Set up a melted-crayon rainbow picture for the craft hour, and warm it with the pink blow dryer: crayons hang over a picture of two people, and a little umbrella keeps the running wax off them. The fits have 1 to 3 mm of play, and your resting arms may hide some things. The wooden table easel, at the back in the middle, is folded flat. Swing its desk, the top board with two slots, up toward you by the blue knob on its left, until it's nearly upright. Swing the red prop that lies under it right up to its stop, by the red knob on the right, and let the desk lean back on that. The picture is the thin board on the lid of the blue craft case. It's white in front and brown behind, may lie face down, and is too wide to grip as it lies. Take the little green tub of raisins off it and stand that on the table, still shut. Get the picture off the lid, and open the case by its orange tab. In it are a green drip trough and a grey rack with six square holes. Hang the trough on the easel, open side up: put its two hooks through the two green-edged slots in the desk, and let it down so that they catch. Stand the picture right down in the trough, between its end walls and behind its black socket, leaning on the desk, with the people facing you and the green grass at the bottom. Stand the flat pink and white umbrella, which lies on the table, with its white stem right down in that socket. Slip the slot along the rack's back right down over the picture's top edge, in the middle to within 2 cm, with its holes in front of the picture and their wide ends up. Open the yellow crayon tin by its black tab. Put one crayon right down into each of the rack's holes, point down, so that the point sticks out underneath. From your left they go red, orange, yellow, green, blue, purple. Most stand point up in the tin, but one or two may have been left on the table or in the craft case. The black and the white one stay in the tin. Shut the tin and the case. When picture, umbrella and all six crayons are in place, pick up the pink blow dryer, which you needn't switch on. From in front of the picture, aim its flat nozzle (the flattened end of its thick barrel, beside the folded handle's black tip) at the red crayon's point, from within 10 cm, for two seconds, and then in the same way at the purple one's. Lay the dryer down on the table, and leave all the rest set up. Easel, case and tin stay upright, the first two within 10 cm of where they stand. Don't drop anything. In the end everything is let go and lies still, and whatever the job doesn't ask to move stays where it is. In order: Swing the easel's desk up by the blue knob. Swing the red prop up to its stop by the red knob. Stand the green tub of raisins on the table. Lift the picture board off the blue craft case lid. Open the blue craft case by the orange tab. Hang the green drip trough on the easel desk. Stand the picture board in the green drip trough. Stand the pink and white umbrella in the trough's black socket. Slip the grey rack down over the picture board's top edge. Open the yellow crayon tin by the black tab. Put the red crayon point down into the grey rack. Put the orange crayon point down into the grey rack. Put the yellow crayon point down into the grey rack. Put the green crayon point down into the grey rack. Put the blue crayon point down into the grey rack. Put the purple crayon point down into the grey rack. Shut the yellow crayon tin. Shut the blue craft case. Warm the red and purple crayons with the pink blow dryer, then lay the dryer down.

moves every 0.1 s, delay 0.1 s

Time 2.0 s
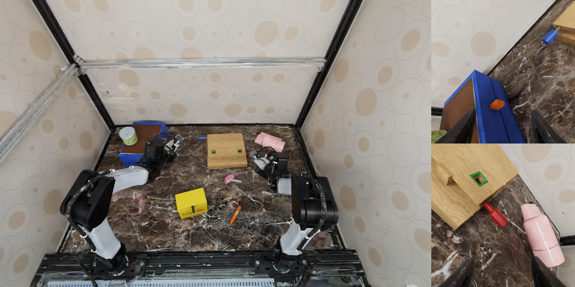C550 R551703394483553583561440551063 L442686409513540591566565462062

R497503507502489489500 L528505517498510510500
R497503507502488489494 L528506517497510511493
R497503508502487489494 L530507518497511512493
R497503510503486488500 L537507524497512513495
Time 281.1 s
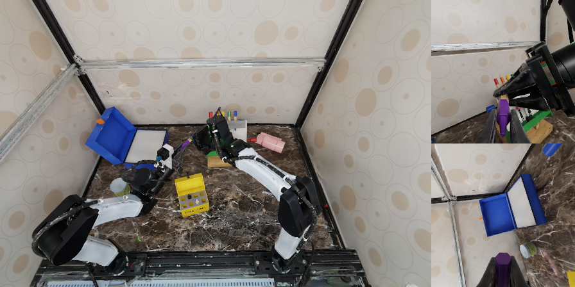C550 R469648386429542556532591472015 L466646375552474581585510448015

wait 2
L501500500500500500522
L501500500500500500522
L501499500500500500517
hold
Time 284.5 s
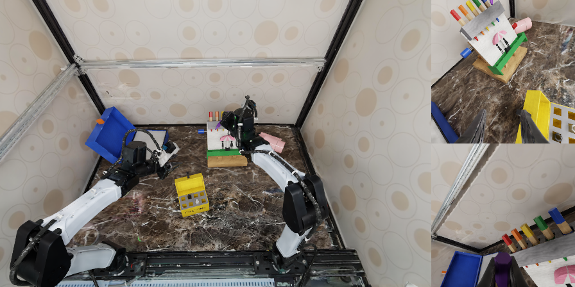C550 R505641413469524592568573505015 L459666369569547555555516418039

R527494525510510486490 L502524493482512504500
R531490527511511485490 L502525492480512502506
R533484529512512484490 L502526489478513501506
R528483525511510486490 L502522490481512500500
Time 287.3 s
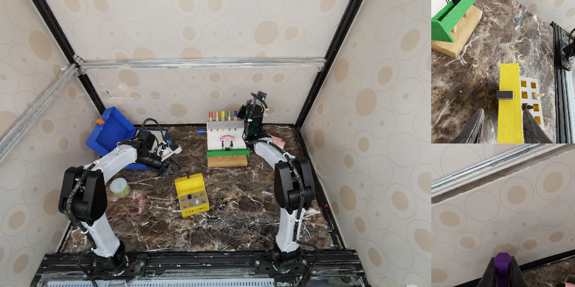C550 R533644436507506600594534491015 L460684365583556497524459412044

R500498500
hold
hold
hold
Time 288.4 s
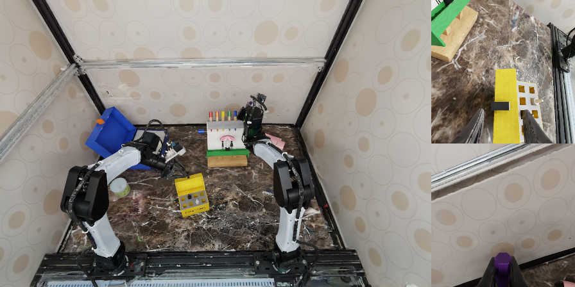C550 R533647436509506599594534490015 L465686364584555495522458412044

R490509498 L513515502
R492504498 L507511503500498502500
R494501499 L501509503500498503492
R494502499 L500508502500498503492
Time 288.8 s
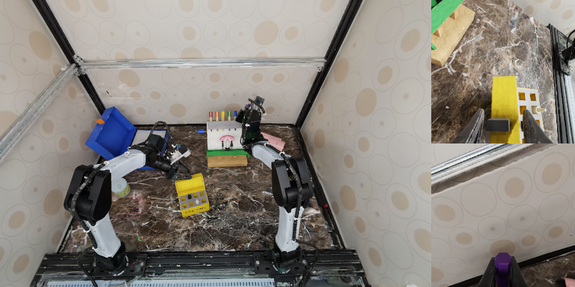C550 R532649435509506599594534490015 L469688364584554494522457413043

R494503499 L500507502501498503486
R494503499 L500507502501498503491
R495504499 L500506501501499502495
R497503499 L500505499
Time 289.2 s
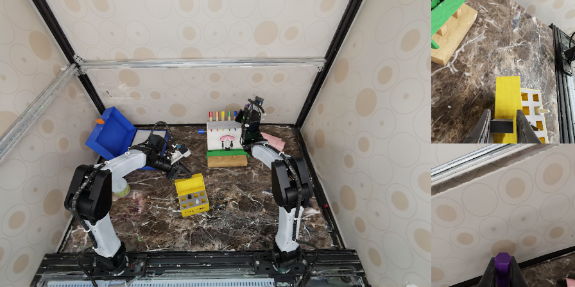C550 R531649435509505599594534490015 L469690365584555496524457413029

R499502500 L500503499
hold
R497502500
R496505500
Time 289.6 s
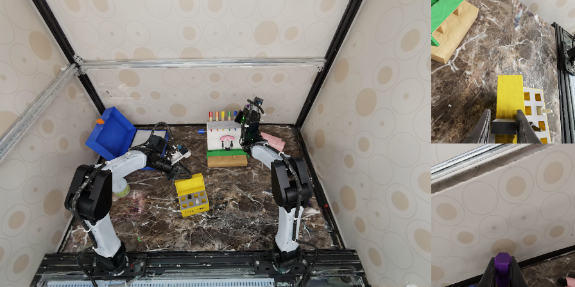C550 R531650435508506599594534490015 L469691365583556496524458413029

R495507499 L501496496506501501500
R494509499 L502493492512502501500
R494511498 L503489488518503502500
R495514497 L504485485521504503500
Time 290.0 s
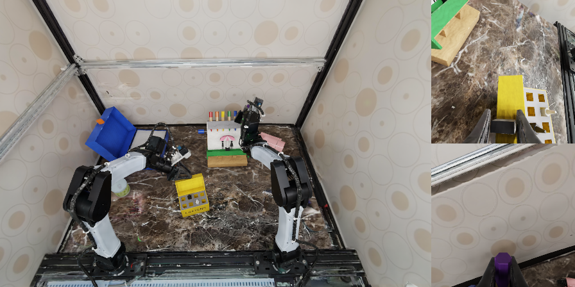C550 R531650435510504599593534489015 L469690365583556500524464410029

R496516496 L504485485523504504500
R497518496497498499490 L503487486524504504500
R496517497496498499490 L503489487525504504500
R496517498495498499490 L502491488525504505500
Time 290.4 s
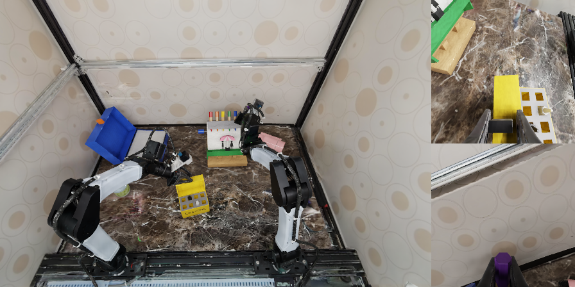C550 R531650434510501599593536490015 L471687359582557508521484404029

R496517500491497496490 L502493489525504506500
R496517501488495493490 L502493489525504506500
R495518502485494490490 L502495489525504506500
R494519503482492488490 L502496489526504506500
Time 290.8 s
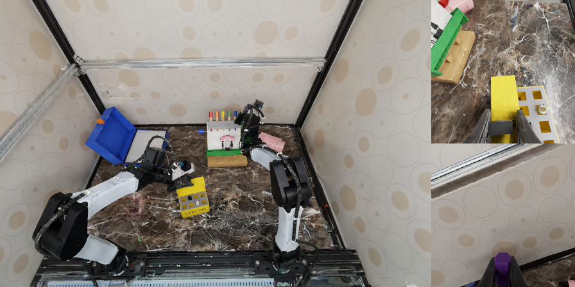C550 R531650434510501600593534490015 L472685354580558516516506401029

R493520503481491487490 L501497490526504507500
R493521502480490487490 L501497490526504507500
R493522501480490487490 L501498490525503508500
R494522501480491487490 L502499490525503508500
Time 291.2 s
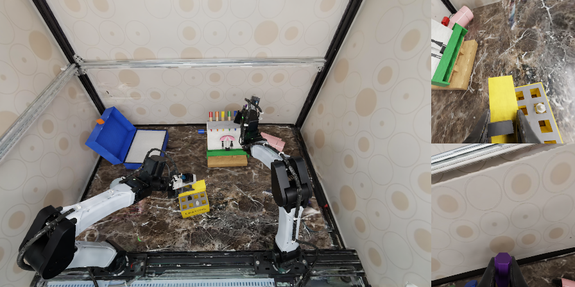C550 R529651435505510599597524493015 L474685349578557526509530405029

R495520501480491487490 L501501490525503508500
R495518501481491488490 L501502491525503508500
R494514502483491489490 L500503491524502509500
R495510502485492489490 L500504492524502509500
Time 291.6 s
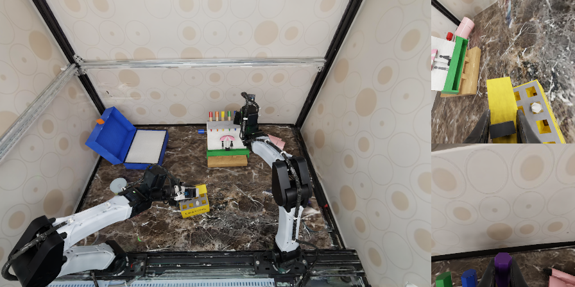C550 R527655436500525597599512497015 L475686343576555534500552415029

R495510502485492489490 L499505493524501510500
R494510502486492490490 L498506495524501510500
R496509500489494493490 L498507497525500510500
R498508499492495495490 L498507498525500510500
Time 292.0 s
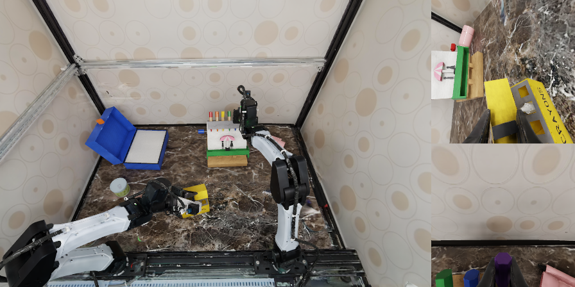C550 R525656437498535594600502502015 L477688338574554541490569428029

R500507498494497498490 L498508498524499510500
R501503499496498499490 L498507499525499510500
R501500500497498500490 L497505503525497510500
L497505504526497509500
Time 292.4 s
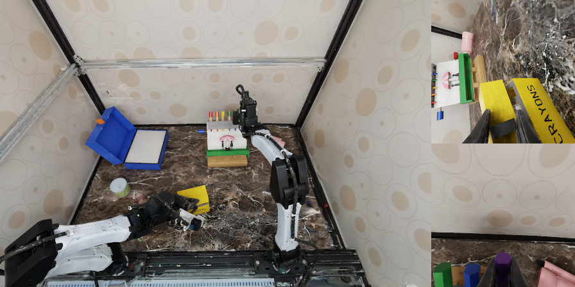C550 R525658437497539592600499504015 L478694333571552548478580445029

R501497501 L497500507519496506500
R501497500 L497499508518496505500
R501497500 L498499507516497505500
R501497500 L498501507516497505500
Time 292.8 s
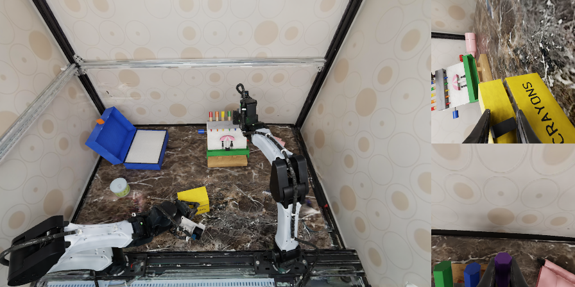C550 R525659437495542591600499505015 L478697332567549556470587460029

R501496501 L498498508513496503500
R501496501 L498496508513496502500
R501497501 L497497508513496503500
R501498500 L497499506514496503500
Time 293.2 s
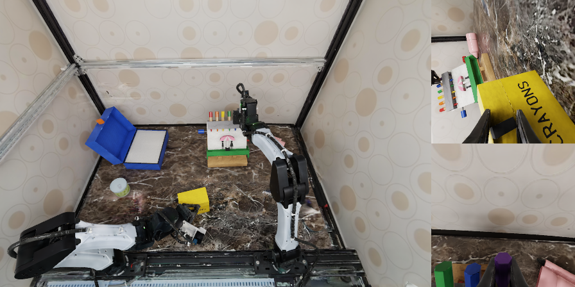C550 R525658437495541591600500506015 L478699332565546560465589470029

L497500506512496503500
L497499505509497502500
L497499505505497502500
L497499504503498501500
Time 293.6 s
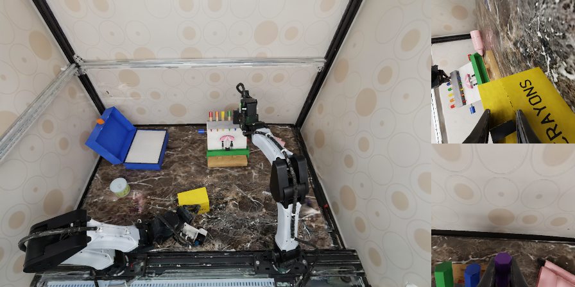C550 R525658437495541591600500506015 L478699333563541566464591478029

L497499504502498501500
L497499504
L497499504
L497499504
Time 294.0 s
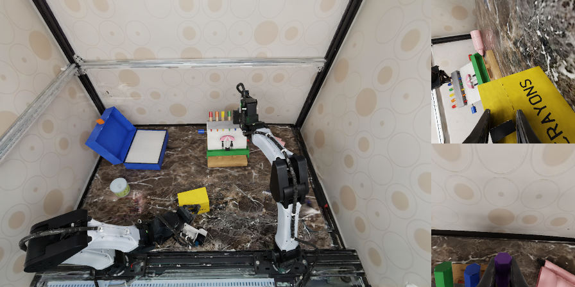C550 R525658437495541591600500506015 L478699333563541566463590479029

L497499503
L498499502
L498499502
L499499502
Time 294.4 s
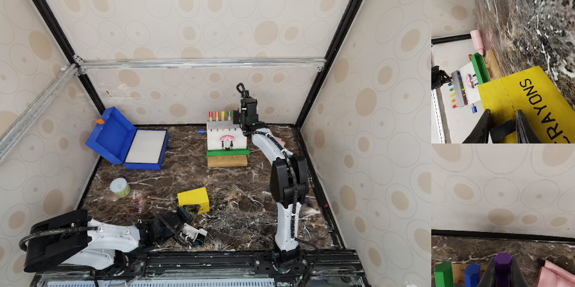C550 R525658437495541591600500506015 L478699333563541566462590480029

hold
hold
R500502498 L499499501500499499517
R500505497 L500499500500499499517
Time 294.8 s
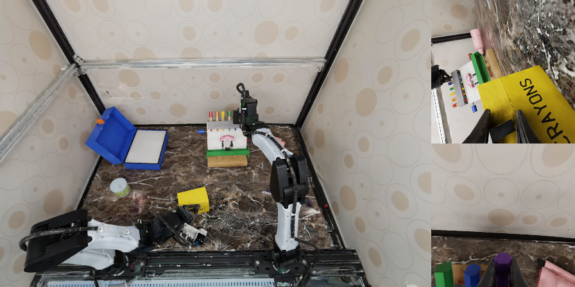C550 R525658437495541591600500506015 L478699333562541567462590480032

R500507496 L501499500500500499510
R499507495 L503498500
R499510494 L495492491
R498512493 L487487482
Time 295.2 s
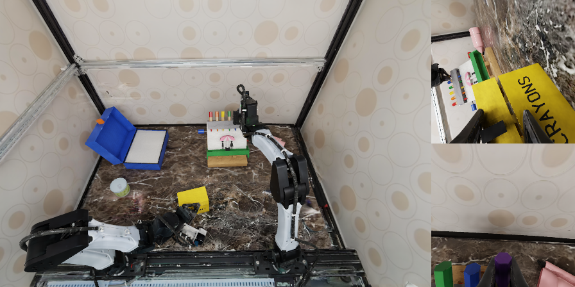C550 R525658437495539592600500506015 L477700333561541568462590480045

R498512493 L476480477497499497500
R498511494497500499490 L470478476493498496500
R499511495496500499514 L464483486486494495500
R499511495496500499509 L460491492480492496500
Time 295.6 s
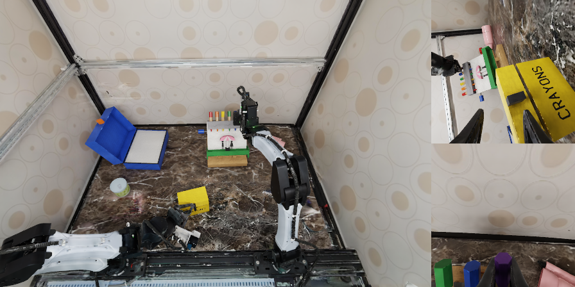C550 R525659436495538592600500506015 L471688328564534569472594480045

R499510495496500499507 L471504495482495501500
R498509495496500499500 L474500496481494499500
R499507496497500499500 L475495495480494496500
R500499485 L470487500479490492500
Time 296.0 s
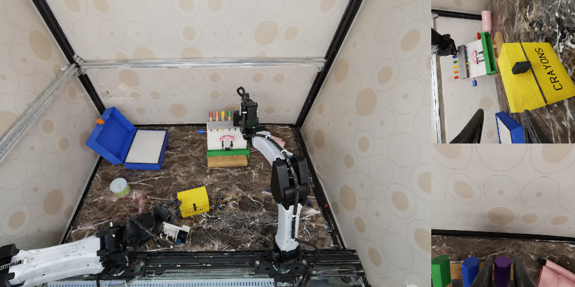C550 R525661436495540592600500506024 L460685329558540571481591464045

R501492474 L469480502480488488500
R505486463498498496500 L469484505481486489500
R508485458497496493500 L470491506482486490500
R512491463495492488505 L470492509484484490500
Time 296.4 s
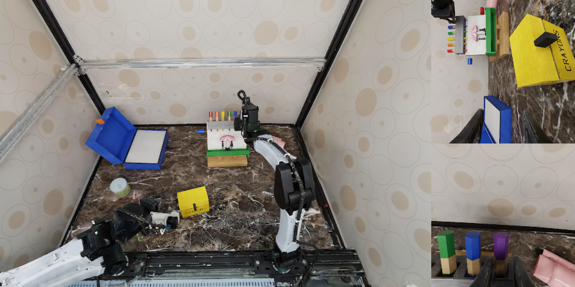C550 R526662428495544590600498507024 L449678334549544575500586449045

R514500467493488484505 L471489512487483489500
R517511473490484481509 L473487514489483488500
R522520475488482479506 L474487517490483487500
R526526480488482480512 L476488517491483488500
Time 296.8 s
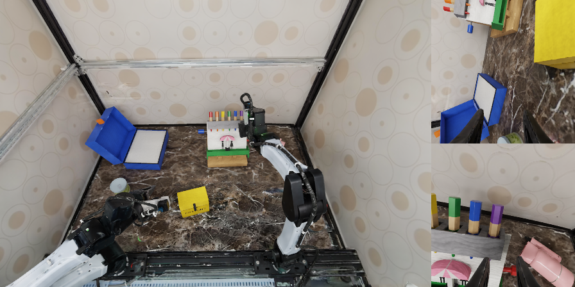C550 R533663417493553585597483518034 L435675342531549581524578443045

R527528483488481481509 L478487517493484488500
R519520488491484485505 L488487511495490489500
R519520493492484487512 L489487511497491489500
R520524496492484488512 L489486511497492489500
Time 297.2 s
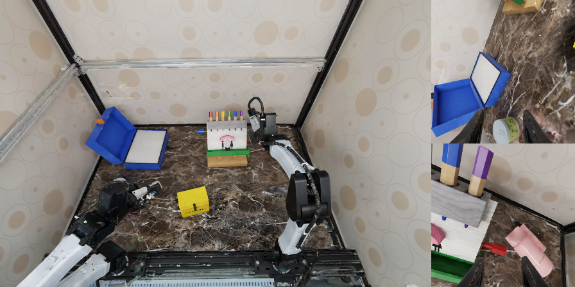C550 R542671413492563577590471533048 L426674347519552583541572445045

R525530499491484489507 L486485514497490489500
R519527501493488492500 L494485510499495491500
R518531502492487493513 L495486510499495491500
R517529502493485493513 L493485512500494490500
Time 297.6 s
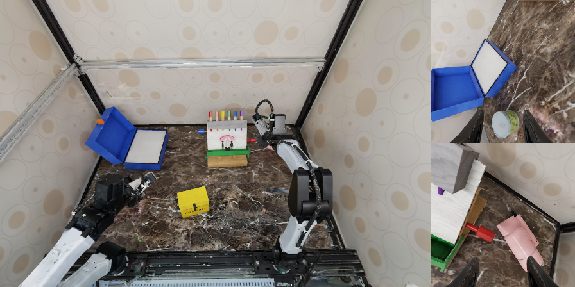C550 R551677412491569572584466542057 L420673351512554583552568448045

R523532503492484493507 L487481516500491489500
R521525504494487494500 L491482513501494491500
R520524508494485495512 L491480515502494490500
R518523511494482496512 L488479518503492489500
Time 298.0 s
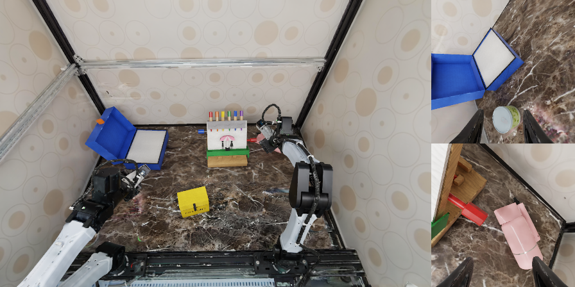C550 R560688412489576565576464554072 L413672356504557582562563453045

R520525514494480496506 L485477522503490488500
R520527516493478497506 L481476526503489487500
R516526518493476498506 L479475528503489485500
R507520518494477499500 L482475526504491486500
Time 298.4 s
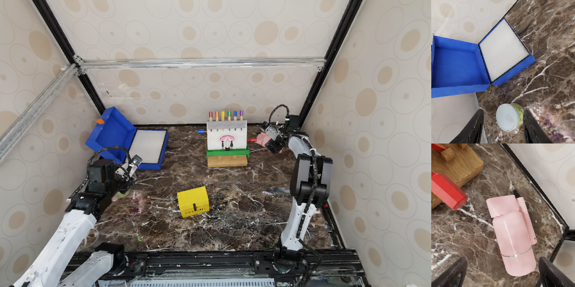C550 R568694418484579559566464566082 L405670362496559581573557462045

R502517516495477501500 L482474526505492486500
R500517512495478502500 L482474527506492486500
R500516512495480503500 L480475528505491486500
R498515504495485503500 L479475529505492486500
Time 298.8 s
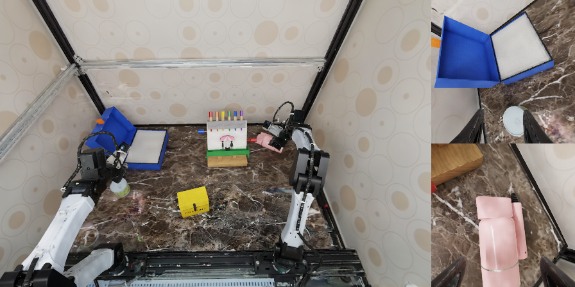C550 R572697426476580554551463578084 L395667370490560579584548474045

R495513495495490503500 L479474530506492486500
R492510491495493504500 L477474531506492486500
R493506494496495504500 L488478523506496489500
R494505496497497504500 L487479523505496488500
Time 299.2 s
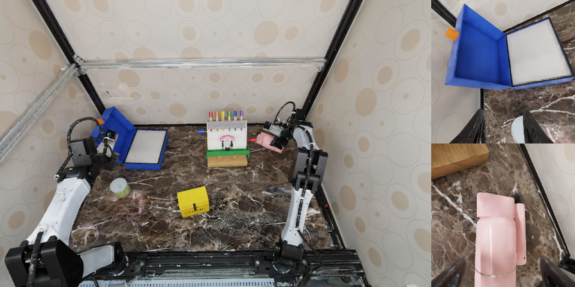C550 R573699427472582550545465582084 L385664378485561578592538487045

R495505498498497503500 L485479525505496487500
R496507498498498503500 L477477530505494486500
R498507498498499502500 L485484523504497488500
R499503499 L488488523503497487500
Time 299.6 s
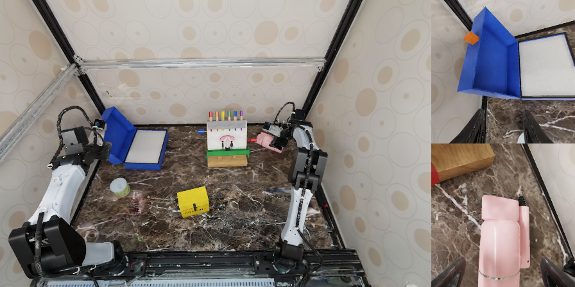C550 R571700426468582548544468584084 L376660387483559579596530498045

L488489526503497485500
R501498501 L483487532504496483500
R501498501 L482491534504496481500
L485495534503497479500
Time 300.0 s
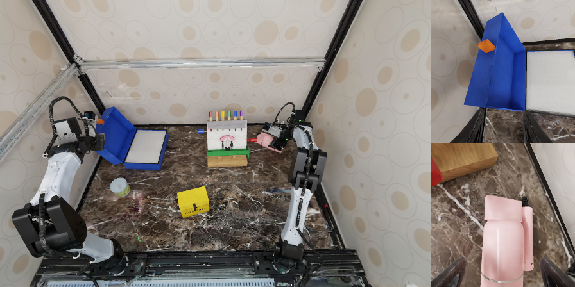C550 R571701426467582547544469584084 L368658396484560579598518507045

L490495532503498480500
L492497532503498479500
L494498529502499479500
L495498527502499481500
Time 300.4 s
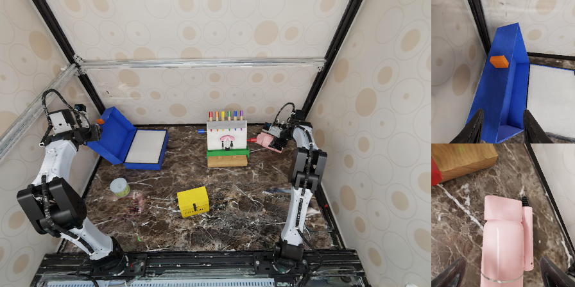C550 R571701426467582547544469584084 L361659407488560579599501514045

L499498520502500484500
L502499516501501486500
L503497514501502487500
L502495514502502489500
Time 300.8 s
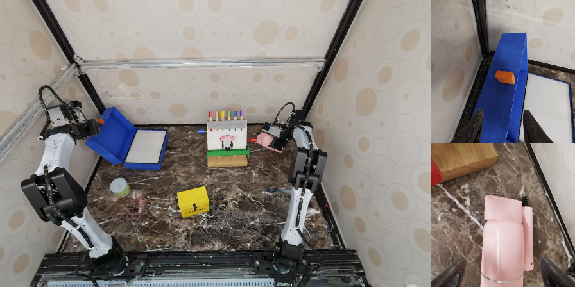C550 R571701426467582547544469584084 L357660414493560579597487519045

L502497511501502490500
L504498508501503491500
L504497508501503492500
L504497508501503492500
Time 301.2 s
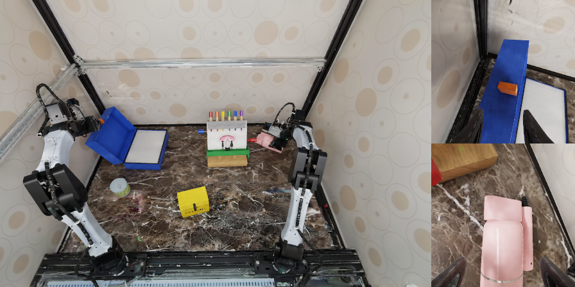C550 R571701426468582547544469584084 L356660417495560580596481521045

L503497509501503493500
L505497507501503494500
L506498504500504495500
L507497502500504496500
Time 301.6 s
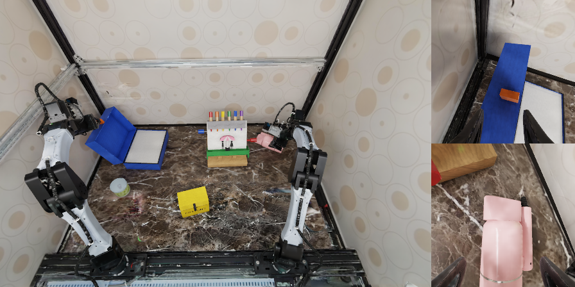C550 R571701426468582547544468584084 L354661419496560580595477522045

L507496502501504496500
L507496501501504497500
L507496501501504497500
L506497501500503498500
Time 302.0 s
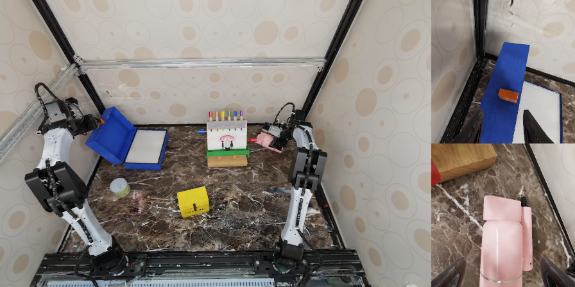C550 R571701426468582547544468584084 L355660419498560580595475521045

L504498501
L502500500
L501502500
hold
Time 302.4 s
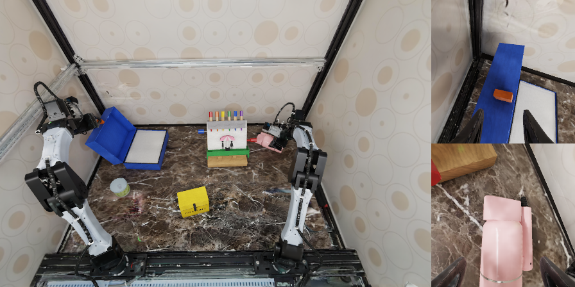C550 R571701426468582547544468584084 L356659420501560580595473519045

hold
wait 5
R501509502 L501504506
R502518505 L502508513501501500500
R503525507 L502512518
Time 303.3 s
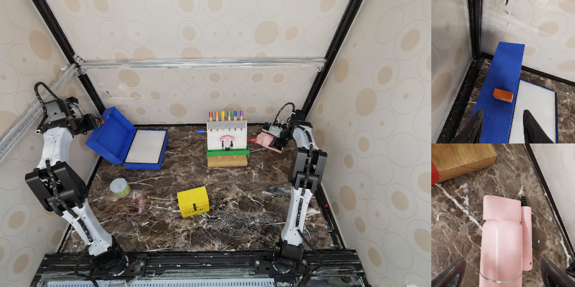C550 R571701426468582548544468584084 L356660420501560580594473519045

R504531508 L500515521
R504537508 L502513522
R503538507 L502509523
R503535507 L502502517503499502500
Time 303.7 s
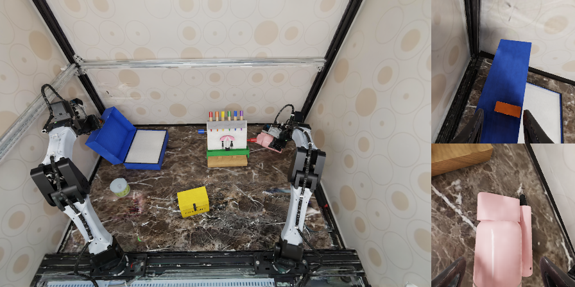C550 R572706429468581549544467584084 L356666425503562579594472518045

R503529508 L500498511503499502500
R503520507 L499496505502498502491
R503514506 L499496504502498501491
R502509505 L498496504502498501488
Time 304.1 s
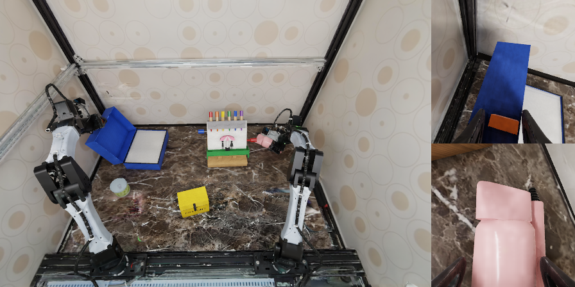C550 R572712429468582547544469584084 L357667428503561579595472517040

R502508505 L497497503502498501493
R501508504 L496497503
R501509504 L496497503
R501508502 L496497502
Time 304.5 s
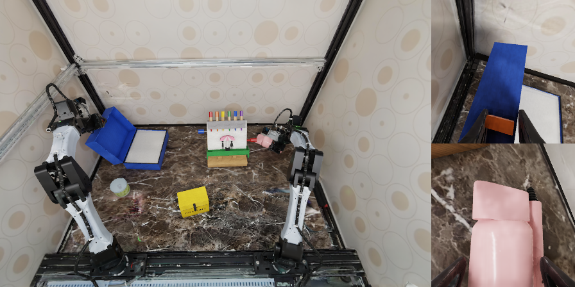C550 R572713430468582548544468584084 L358667428504561579595472517034

R501507501 L496498502501498501506
R500503500 L496498502
R500499501501500501491 L506493502502499507500
R500498501501500500491 L516489501502500513500
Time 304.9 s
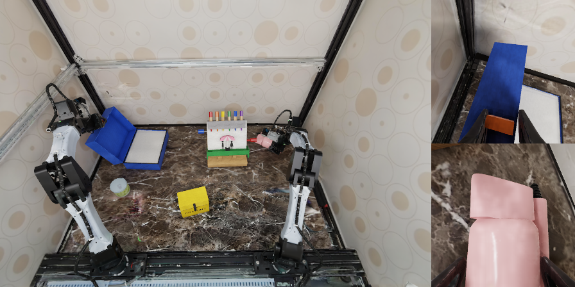C550 R573715430468582547544469584082 L358667428504561579595472517034

R499498501501500500482 L526486500502501520500
R499499500500500501482 L534484500502502525500
R499499499500500501482 L537485500501503526500
R499499499500500501485 L538488499501504526500
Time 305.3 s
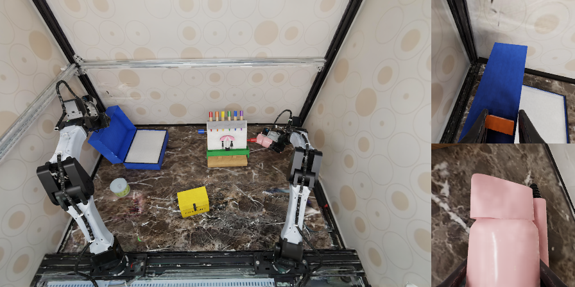C550 R573715431468582548544468584066 L364664428494560580598487516034

R499499499500500500491 L539491498501504526500
R499499499500500500491 L540493497500505526500
R504488498500500500491 L540496497499506526500
R510477496 L540498496499506526500
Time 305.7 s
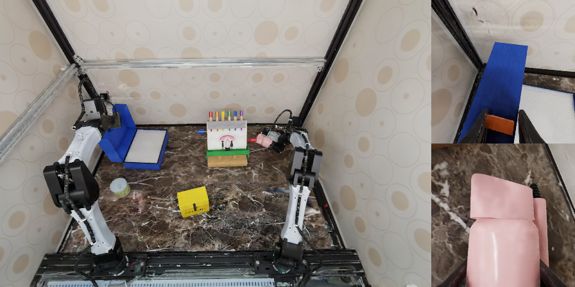C550 R573715431468582548544468584066 L375662428481556581598512515034

R516465495 L540501495498506526500
R520454495 L540503494497507526500
R521446497503499500490 L539506494496507526500
R517445497504499500490 L539509494496507526500
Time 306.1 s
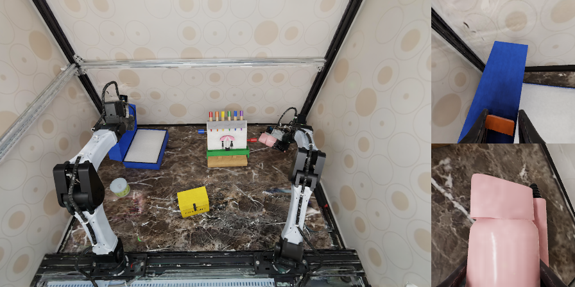C550 R578709429469583546546471584066 L387663428469550581593535514033

R511447490501503503490 L538511494495507526500
R507450484498507505490 L537513494495507526500
R503449478495513508490 L535515495495507526500
R502439476496519509490 L532521495494505526500
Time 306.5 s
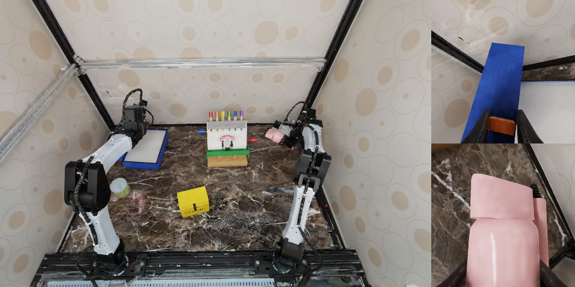C550 R584701426470584545550474582066 L399665428461543582582556510031

R503428477498523509490 L530527495493504526500
R502431484502518505490 L520525496492503520500
R503433483502519505490 L520528495491503520500
R497442479499520506490 L520530495491503521500
